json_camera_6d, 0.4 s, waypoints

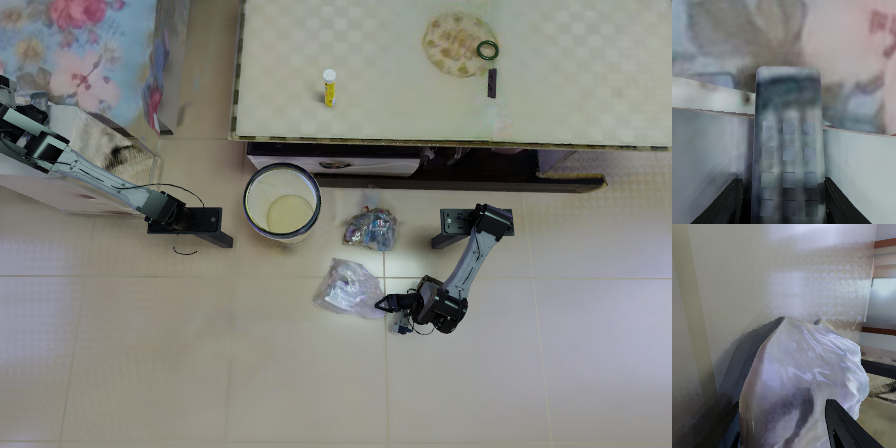R 173 316 1337, -85 25 47, -52 -19 -84, 55. L -915 -328 1048, -5 -39 92, 100 -9 1, 54. Camera 1409, 0 -21 -98
{"right": {"position": [0.173, 0.316, 1.337], "rotation": [0.118, 0.950, -0.288, -0.516, -0.189, -0.836], "gripper": 0.055}, "left": {"position": [-0.915, -0.328, 1.048], "rotation": [-0.082, -0.916, -0.393, 0.996, -0.094, 0.011], "gripper": 0.054}}

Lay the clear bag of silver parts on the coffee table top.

{"right": {"position": [0.175, 0.319, 1.349], "rotation": [0.120, 0.950, -0.287, -0.516, -0.187, -0.836], "gripper": 0.002}, "left": {"position": [-0.914, -0.328, 1.048], "rotation": [-0.085, -0.916, -0.391, 0.995, -0.096, 0.008], "gripper": 0.000}}
